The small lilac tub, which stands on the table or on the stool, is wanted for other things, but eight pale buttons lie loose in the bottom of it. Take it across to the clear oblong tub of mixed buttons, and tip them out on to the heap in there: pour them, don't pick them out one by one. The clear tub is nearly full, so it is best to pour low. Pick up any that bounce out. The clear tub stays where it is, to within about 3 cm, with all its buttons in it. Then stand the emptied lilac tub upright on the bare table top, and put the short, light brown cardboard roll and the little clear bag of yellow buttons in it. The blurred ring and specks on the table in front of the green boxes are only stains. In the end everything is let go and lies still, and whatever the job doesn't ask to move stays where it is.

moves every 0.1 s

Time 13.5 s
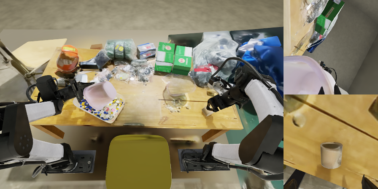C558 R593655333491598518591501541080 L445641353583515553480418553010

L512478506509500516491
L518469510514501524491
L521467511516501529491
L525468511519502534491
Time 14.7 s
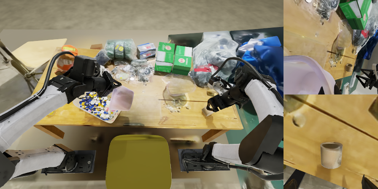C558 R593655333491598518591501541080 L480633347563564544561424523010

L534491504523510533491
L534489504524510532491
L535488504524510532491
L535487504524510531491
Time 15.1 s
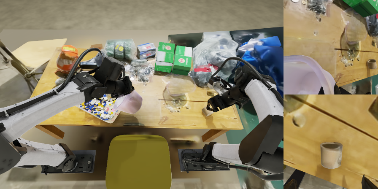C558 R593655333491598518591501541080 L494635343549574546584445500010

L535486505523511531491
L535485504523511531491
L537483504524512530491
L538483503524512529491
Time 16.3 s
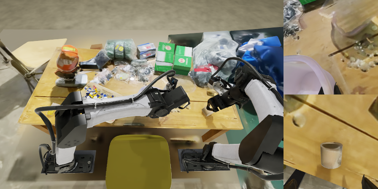C558 R593655333491598518591501541080 L527650339516574565589517458010

L494540501506501508491
L495534500505501507491
L496526499505501507491
L496516499504500506491
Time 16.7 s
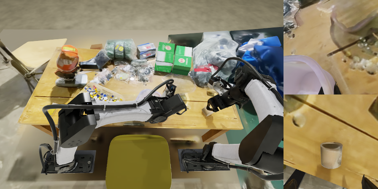C558 R593655333491598518591501541080 L527658339515571568588521458010

L495515498501500505491
L496515497500500505515
L496515496500500505515
L496514496500500505511
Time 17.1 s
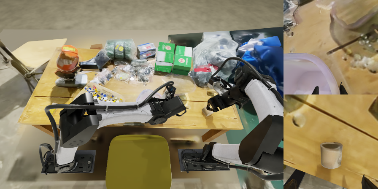C558 R593655333491598518591501541080 L527661339514572568588523458023

L498506498501500503500
L499502499
L499501499
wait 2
L499501499502500502500
L499501499502500502500
hold
L499501500502499502523
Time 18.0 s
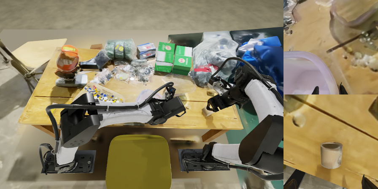C558 R593655333491598518591501541080 L526662339514573567587523457029

L499501500502499502523
L499500501502499502510
L498499501
L498499502
L498498502
L500487499
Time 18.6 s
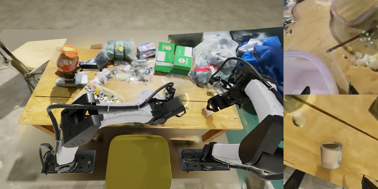C558 R593655333491598518591501541080 L526662338513573567587524457045

L503475496
L505452492
L511431490504499496500
L486437491502498494500
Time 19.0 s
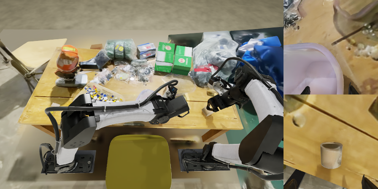C558 R593655333491598518591501541080 L524657335507576565585530456045

L462447495500496491500
L437465497497495492505
L425483499494495495505
L423495501492495496506
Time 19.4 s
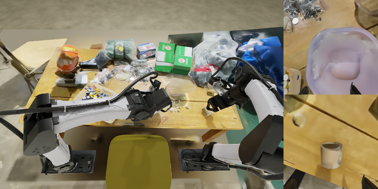C558 R593655333491598518591501541080 L504647334508578562589522461051

L426498499492497497500
L428497498492498497500
L429498497492500497500
L429499497492500497505
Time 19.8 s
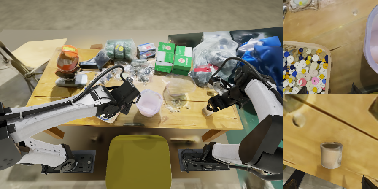C558 R593655333491598518591501541080 L477649334505584555593516467054

L429501495491501498505
L429502494491502498505
L430504494491504499500
L432504493491505499500
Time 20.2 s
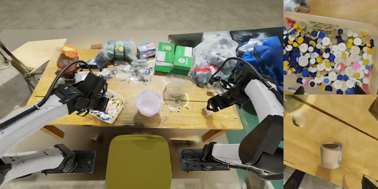C558 R593655333491598518591501541080 L450650334502589546596511474060

L433504493491506499500
L434505493491507498505
L435505494491509497505
L437505495492510497505
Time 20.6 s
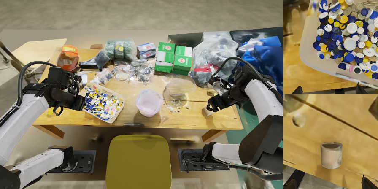C558 R593655333491598518591501541080 L422653333500594535598507481065

L438504497493511497500
R499515500499500500500 L437500502495510498500
R498530500 L434494507497510499500
R495547497497499501500 L436493508498510499505
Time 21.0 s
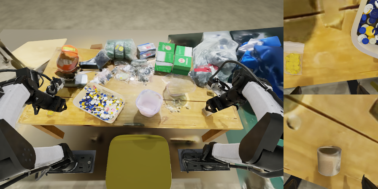C558 R594661334491598519591500541080 L399658330504597522598500483068

R494553495496499501500 L438494508498509500505
R494546495496500501500 L450493508500508500500
R494537496496500501500 L460492508501507501500
R495520499498500500460 L478490507502507501500
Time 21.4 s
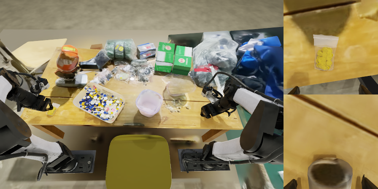C558 R593676334491598517592502540070 L383659331506598517598497480072

R495509499498499500460 L489489507503506501500
R496502500499499500460 L496489506503505501500
R496501500500499500460 L496489507503503501500
R496500501500499500460 L497490506503502501500
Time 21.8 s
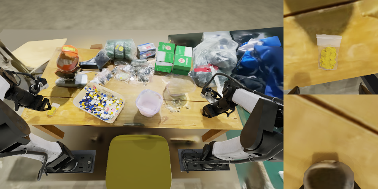C558 R593677333490598516592502540046 L382659331506598516597498478072

R496500500500499500460 L497490506503502501500
R496500500 L497490506503502501500
R496501500 L497490506503502501500
R496501500 L497490506503502501500
R496500500 L497490506503502501500
R496500500 L498492505503501500500
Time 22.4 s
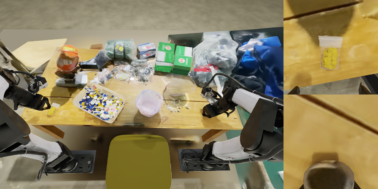C558 R593677333490598516592502540046 L381657332506598518597499476072

R496500500 L499495503
R496500500 L500497502
R496500500 L500498501
R497500500 L499498501
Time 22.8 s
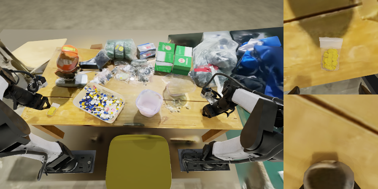C558 R593677333491598516592502540046 L381657332506598518597499476072

R497500500 L499498501
R497500500 L499498501
R497500500 L499498501
R497500500
R497500500
R498500500
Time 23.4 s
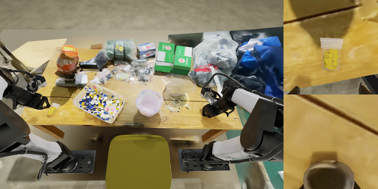C558 R593677333491598516591502541046 L381657333506598519597499476072

R498500500
hold
R498488500
R498476500
R494456503
R493438514505501498490
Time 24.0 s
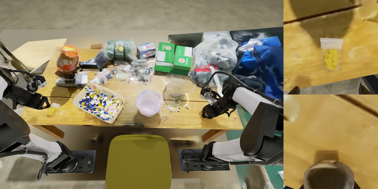C558 R590671330489599510591506542046 L381656333506598519597499476072

R475436519506503498490
R459444517505505498490
R446455513502507498490
R442460512501510497490
